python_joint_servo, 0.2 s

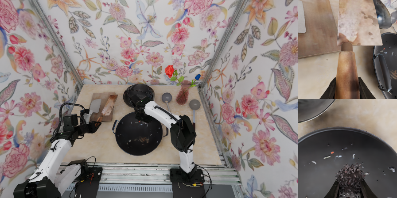R joints 44 112 97 -67 11 59, 313 -48 121, 23 -4 -97, -27 -96 -2, 31. L joints 9 53 31 -26 30 -1, 269 263 131, 67 -39 -63, -19 -91 37, 33. Camera -124 -72 875, 64 0 -77, 1 -100 1
right.servo_j([0.765, 1.950, 1.696, -1.177, 0.184, 1.024])
right.gripper.move(0.031)
left.servo_j([0.160, 0.919, 0.543, -0.446, 0.525, -0.013])
left.gripper.move(0.033)

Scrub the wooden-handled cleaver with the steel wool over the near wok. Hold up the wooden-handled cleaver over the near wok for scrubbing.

right.servo_j([0.677, 1.925, 1.829, -1.217, 0.084, 0.646])
right.gripper.move(0.000)
left.servo_j([0.221, 0.880, 0.665, -0.696, 0.868, 0.189])
left.gripper.move(0.000)
